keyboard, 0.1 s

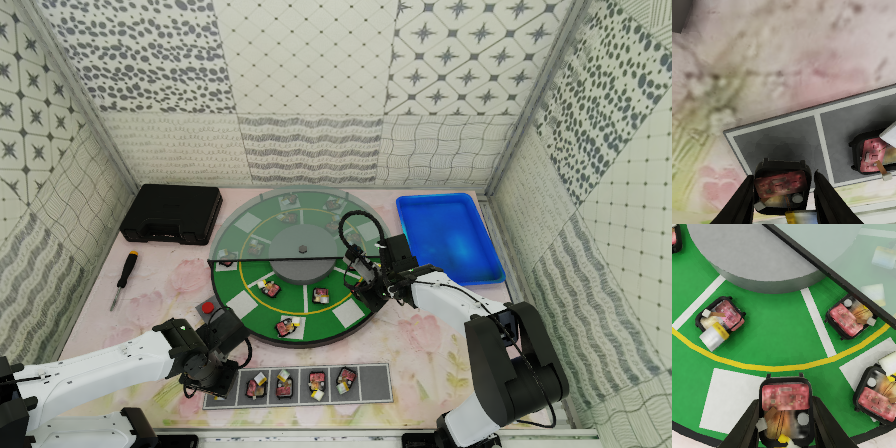R 74 799 444, -44 82 36, 67 3 74, 37. L -242 841 237, 1 100 4, 97 0 -24, 42. Camera 874, 1 77 63, 100 -1 0

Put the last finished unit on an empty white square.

R> a10 f2 s10 q1 x18 L> f2 x24
